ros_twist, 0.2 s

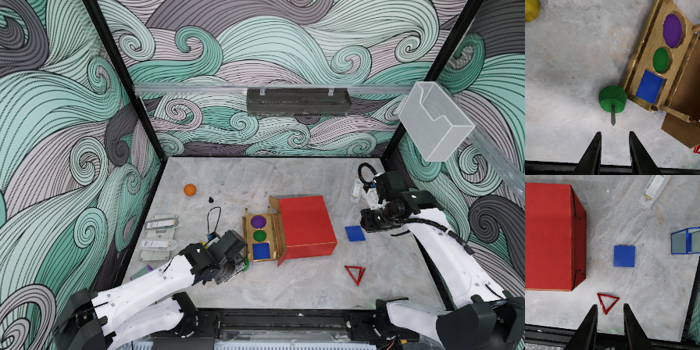R 260 -269 201, 34 4 -94, 13 -99 0, 27. L 161 161 92, 36 -20 -91, 45 -82 36, 29. Camera -122 68 884, 65 1 -76, 1 -100 0

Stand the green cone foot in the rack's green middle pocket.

right_twist: {linear: {x: 0.000, y: 0.000, z: 0.000}, angular: {x: 0.00, y: 0.00, z: 0.00}}
right_gripper: {position: 0.028}
left_twist: {linear: {x: 0.016, y: -0.013, z: -0.084}, angular: {x: 0.04, y: -0.01, z: -0.04}}
left_gripper: {position: 0.029}
